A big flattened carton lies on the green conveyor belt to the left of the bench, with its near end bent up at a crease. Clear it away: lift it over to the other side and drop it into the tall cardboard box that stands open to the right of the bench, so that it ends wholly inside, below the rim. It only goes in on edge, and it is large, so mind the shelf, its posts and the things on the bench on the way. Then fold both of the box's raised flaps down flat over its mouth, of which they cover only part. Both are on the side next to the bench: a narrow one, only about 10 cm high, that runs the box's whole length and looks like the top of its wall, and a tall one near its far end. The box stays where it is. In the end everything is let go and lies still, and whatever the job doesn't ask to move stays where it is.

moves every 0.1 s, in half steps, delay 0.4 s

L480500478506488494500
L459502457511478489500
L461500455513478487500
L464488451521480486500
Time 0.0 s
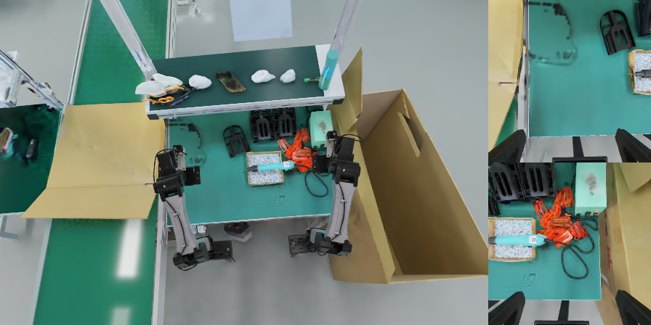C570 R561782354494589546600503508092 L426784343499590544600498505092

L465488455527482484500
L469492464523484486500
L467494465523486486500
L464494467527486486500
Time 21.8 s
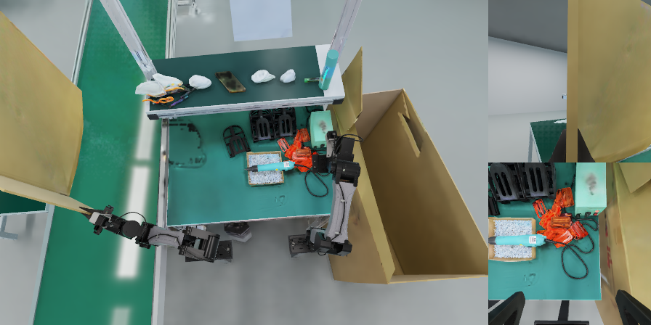C570 R561782354494589546600503508092 L343754303418453533539495592006

L502496500
L502496500
R494492498504500506500 L513488491508504503495
R486486495509502515500 L523480482514506503495
R475472490516502527500 L543466465528514504495
R463460485523502538500 L562454451540518505495
R465462485521502534500 L555458462534518505495
R459460487523500538500 L559456468538524505495
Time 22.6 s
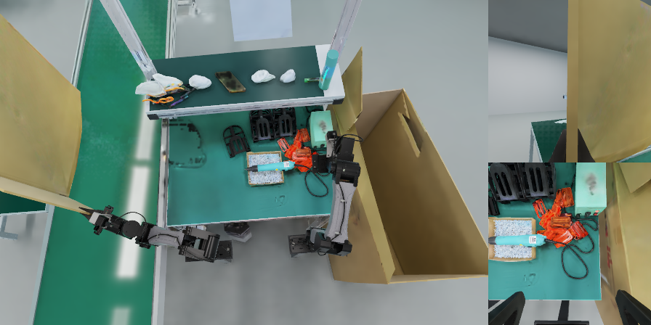C570 R561782354493589546600503508092 L343754302418453532539495592006

R455458489525500542500 L558462470540528503495
R453456488528502548495 L563466465546530502495
R449450488532502553495 L569462463548532504495
R447444488536500553495 L572462479550536502495
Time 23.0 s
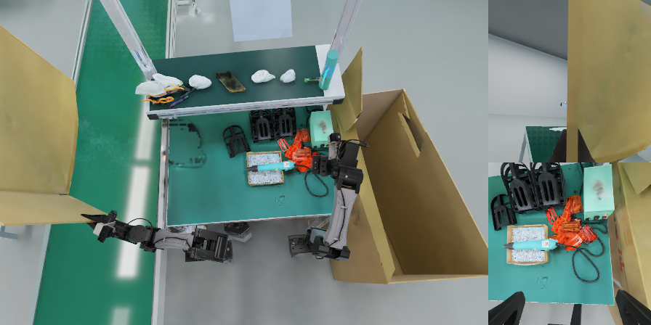C570 R558778352484584553599515506092 L350748295420446527542482589006

R446442492536498555500 L571466489548538500495
R448440494536498555500 L570472503546540496495
R450438494536498555500 L564480507543542489495
R452440494536498551500 L554494526537544483495
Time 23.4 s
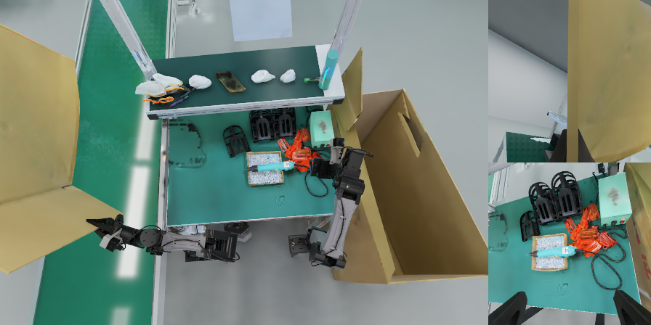C570 R554774350470573562594534505088 L361741289425438522551466579006

R454438492536496549500 L541506539528546478495
R462444495531496538500 L515520539518536473495
R468444496529496536495 L504524546512534471495
R470446496527496536495 L506522555510532471495
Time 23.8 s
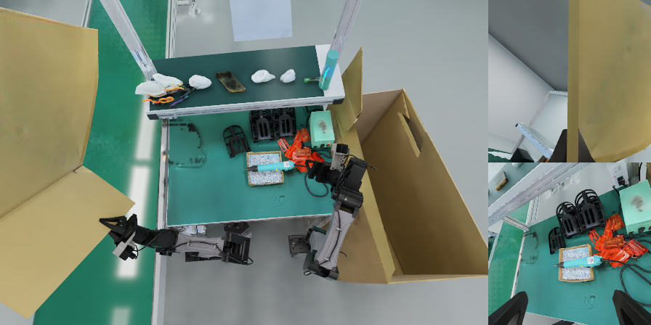C570 R548769347456552573582557509086 L380729289437425521570456556006

R472452494525496534500 L508518557508530473495
R473448492527498536500 L518510560502530476495
R471444490529498536500 L526500558500528480495
R473448490528498532500 L526494554497524484495
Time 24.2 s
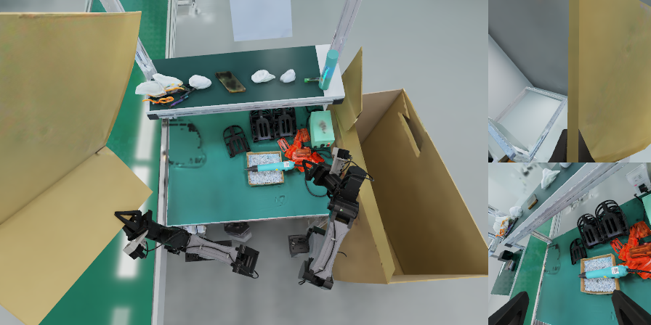C570 R544765346450537579572568514083 L389726294441423525579451537006

R471444490530496532500 L536488557495524488495
R469440488531496535500 L540486557495524488495
R473446488530498532500 L538490555493522489495
R477444490530500532500 L542488555491524491495
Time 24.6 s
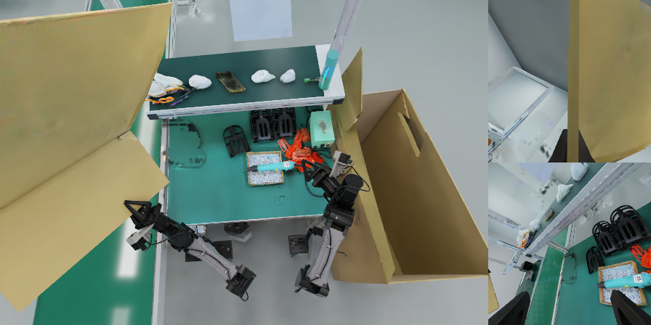C570 R542762345448521583560578518082 L396726303441426532580442515006

R481440490531506535500 L546486560490524493495
R487442491528508530500 L542488557488522495495
R491440489530510532494 L549486566488524497495
R497436492531514535494 L555486572488524499495
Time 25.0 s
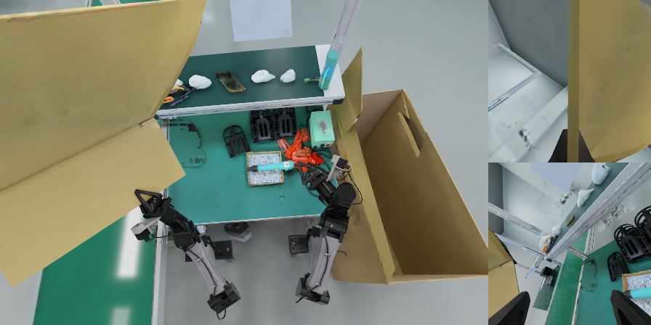C570 R537758343444503583546584528082 L404723310444427540579438498006

R497444490529514534500 L555484568490524501495
R499442488529514536500 L565478565494526504495
R503438488529518538500 L570472558496526504495
R505440488529518536500 L570468550500528502495
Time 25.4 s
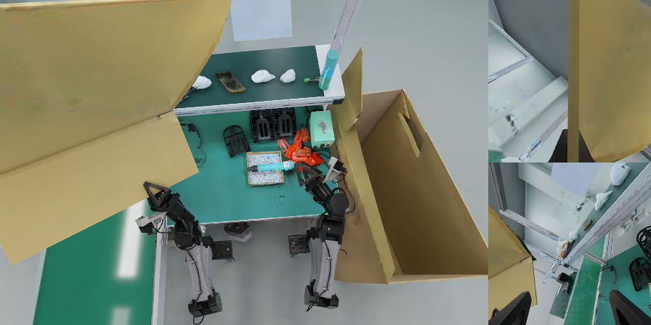C570 R532754342443488582534587536078 L411721317447430548574434485006

R509440487529518538500 L577466548502530504495
R515440487529520540500 L579468548502528504495
R513440485529520540500 L582468550502530504495
R511438483529518540495 L590470553500532506495
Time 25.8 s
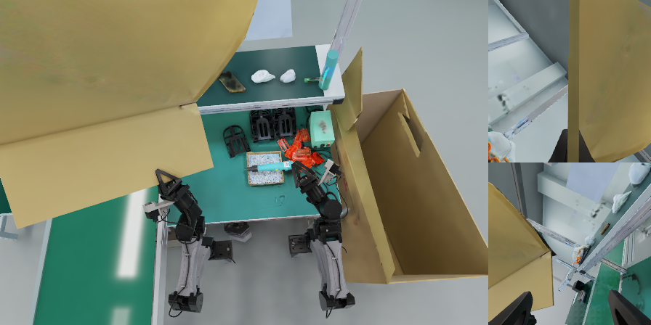C570 R527751340446473580520588543077 L421720326452433557567430474006

R513440485529520540495 L594470553500532506495
R513446491527520540500 L598470552502532506495
R511452493525520538500 L602470550504534506495
R513450489523520538500 L605472548504534506495
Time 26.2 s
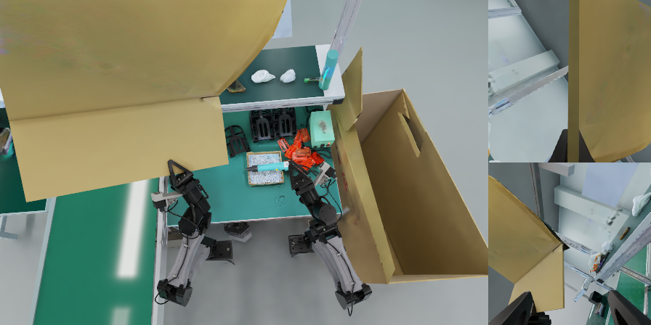C570 R524746338452458577507586551076 L431716332458434562558428462006

R513448483525518540500 L607472546504536506495
R519456483520516532500 L585478537503528510495
R523466486518516527500 L584476532505528508495
R521472486514514523500 L590472531508530505495
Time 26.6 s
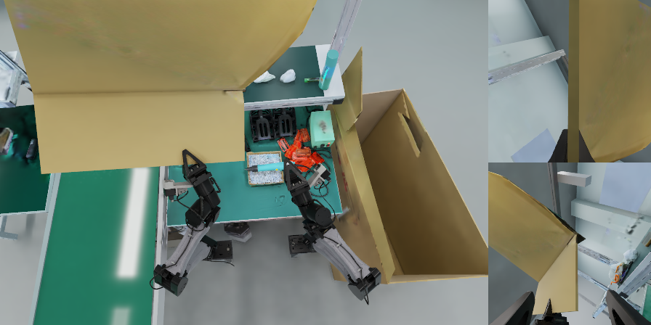C570 R520741337462444574495581559072 L443713340465435567548426453006

R513474485514510521500 L610466536510538503495
R507486490509508513500 L594476533507530509495
R509492493505508508500 L594482533505530510495
R511494493504506504500 L594482531507530511495
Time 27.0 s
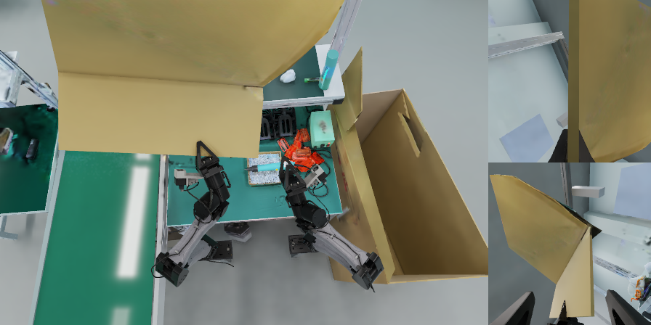C570 R520736336474434570487575565072 L453712346471436571541425448006

R508496495 L600476530507532511495
L596480527507530513495
L588484525507526515495
L583486522507524517495
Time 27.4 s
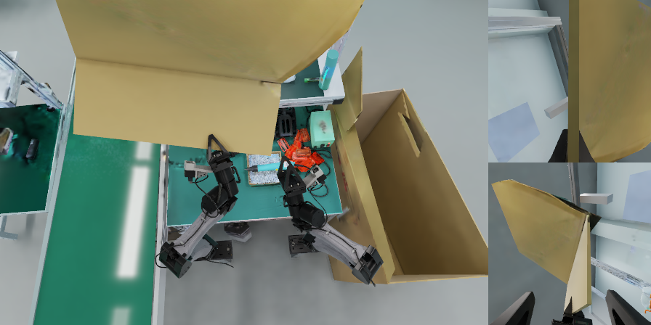C570 R520734335481429568484571569072 L463709350476435572530424442006

L579486520507524517495
L575488516507522519495
L573486514506520521495
R498502500 L573488514506520521495
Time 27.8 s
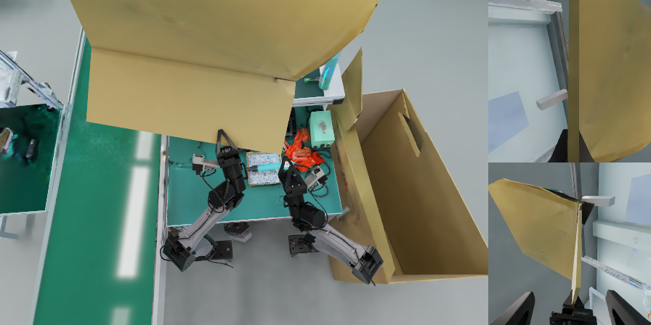C570 R521733335482429568484570570072 L470707353479434572521424438006

R496502500 L575488516506520523495
L577490516506520523495
L571492515506518525495
L567494513506516525495
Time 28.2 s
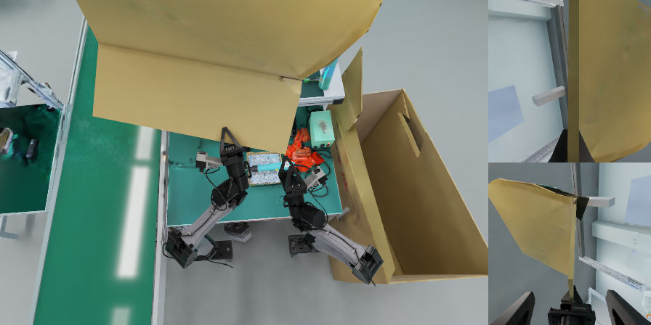C570 R521734335483429568485570570072 L473706354480434573516425436006

L563494511504516524495
L561494511504514524495
L561494511504514524495
L561494511504514526495
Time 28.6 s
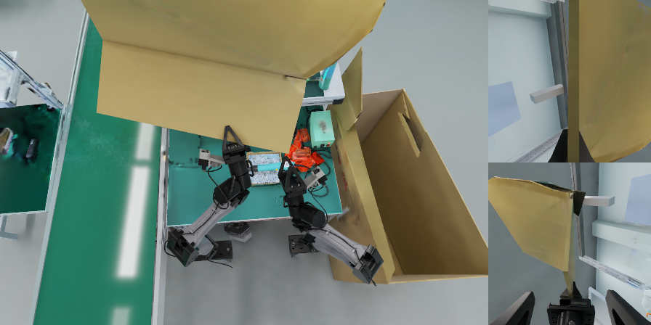C570 R521734335482429568485570570072 L475706355481434573514425435006

L557496510504514524495
L550498508504512524495
L538498505503510518495
L526498502501506514495
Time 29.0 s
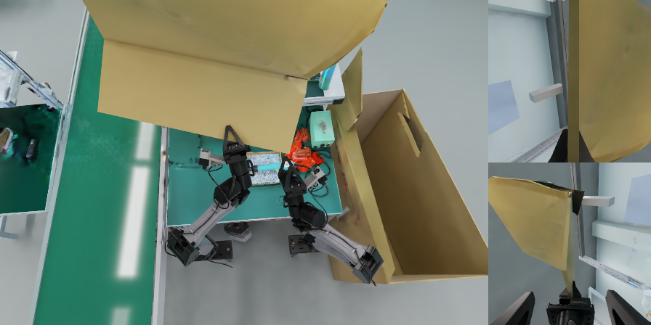C570 R521734335482429568485570570072 L476705355481433572513425435006

L512496499502504506495
L500496498
L492494495
L490494495
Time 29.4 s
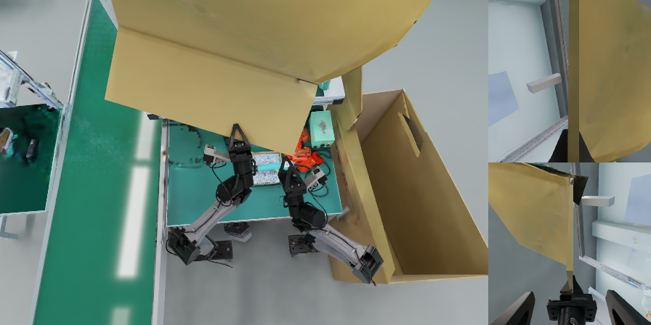C570 R521734335482429568485570570072 L482705356491432573516427434006

L488496497
L490498497
L490498497
L490498497
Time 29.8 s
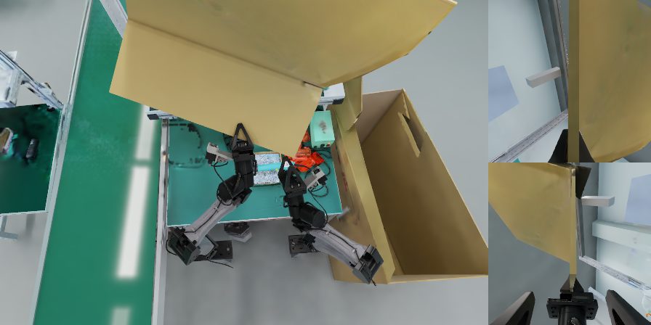C570 R521734335482429568485570570072 L484705356495431573518428433006

L490498497
L490498497
L492500497
L492500499
L494500500
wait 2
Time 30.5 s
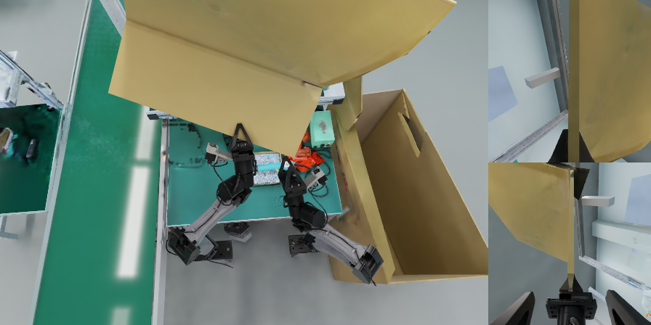C570 R521734335482429568485570570072 L483705356494431572517428433006

hold
hold
hold
R499476516500500500492
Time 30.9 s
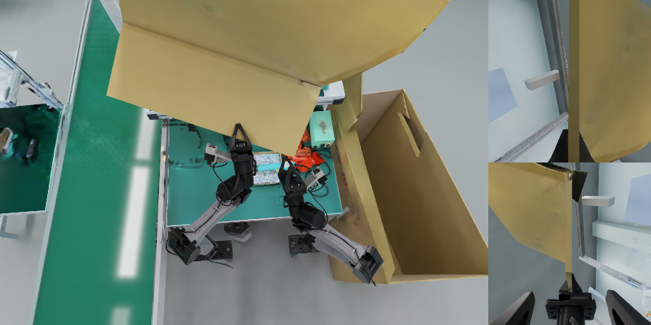C570 R521734335482429568485570570072 L483705356493431572517428433006

R498450532500502502492
R495442536500502502495
R489436543500498500491
R480442549498494498492
R478446548500492496485
R475452542500490496489
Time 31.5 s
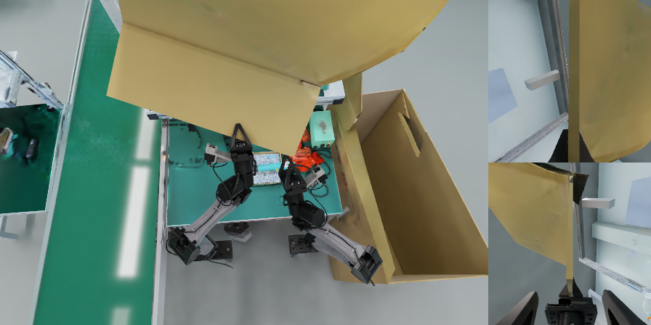C570 R521731337484429568485570570065 L482705356493431572517428433006

R478470526500490494485
R481478517500490494490
R490478503502492496460
R492478499504492498462
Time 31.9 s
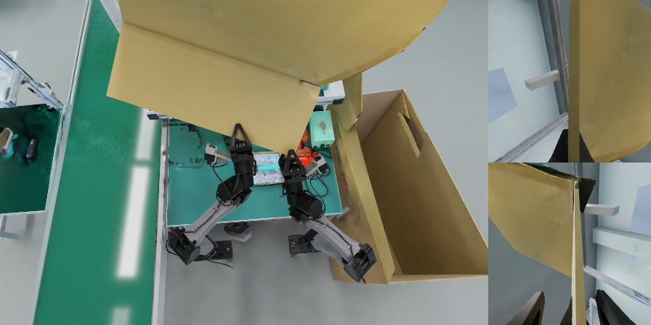C570 R520722344487429569486570570050 L482705356493431572517428433006

R494480500502494498482
R494484502502494498495
R494484502502494498495
R494486502502496498495
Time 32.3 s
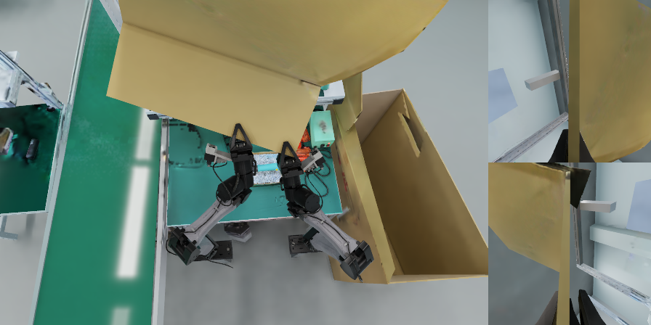C570 R518721347485430570486571569006 L482705356493431572517428433006

R496486500 L506500500502500502540
R498490498 L508502501500502504540
R500492498 L510504501500502504538
R511486489506498506495 L508506503498500504512
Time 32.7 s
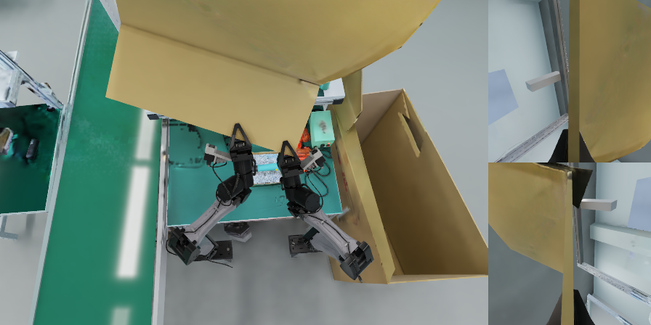C570 R518721348483431570486572568006 L482705356491431572517427433006

R517478483509500509496 L506506504498500502506
R517476481509500509496 L504506504
R517478481509500509496 L504506504
R517478481509500509496 L502506504
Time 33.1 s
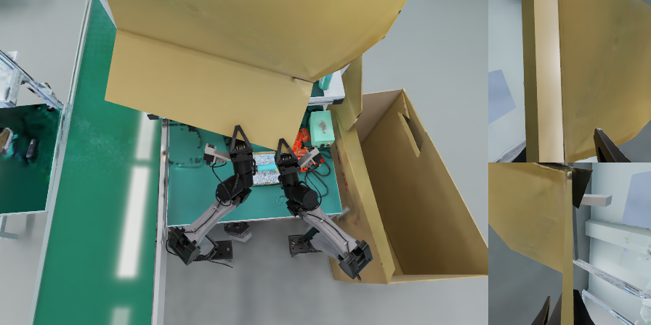C570 R515723350480434572489575566006 L482704355492430571516429432055

R540476477509506509496 L497518492498498502506
R560476475510514505496 L492530479498498502506
R583476470508522503496 L479544466496498502518
R593482469506526498496 L459544457498496500515
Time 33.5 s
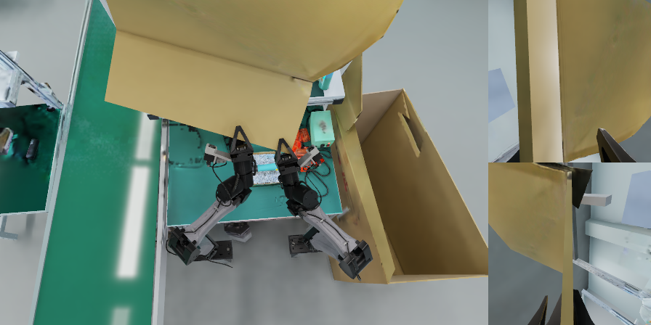C570 R515722350480433571488574566006 L482704355493430571516429432055

R588496477502528494496 L444540452502494496508
R548516498495520490496 L451526462502494494500
R535530513487520485496 L446522476496496500508
R530540524479520482496 L439524487490498505508
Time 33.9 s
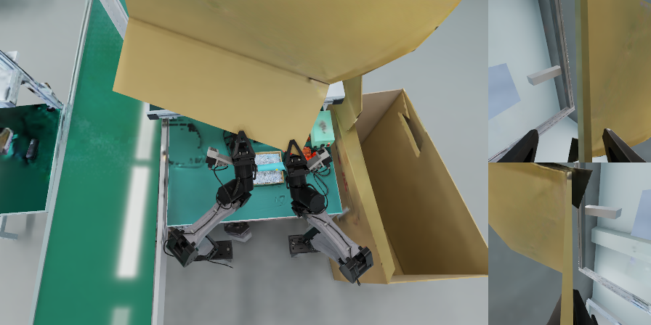C570 R525717346488427568490569572006 L483710353496432573517428433071

R544542525477526480496 L428532493485498511505
R530544528477520484496 L448528500487500511500
R535540521479518488496 L461534511481504517507
R541538519479520490496 L472546524472506524507
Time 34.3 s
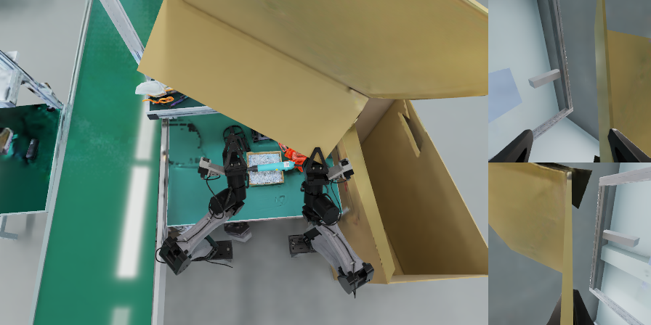C570 R540710337500421561498561579006 L476713347495431572517428432080

R557536516479524490496 L460556527468506528500
R542538523476518494496 L472548520472508522500
R542534521478516498496 L476552522472510522500
R547528516478518500496 L478562528468512524500
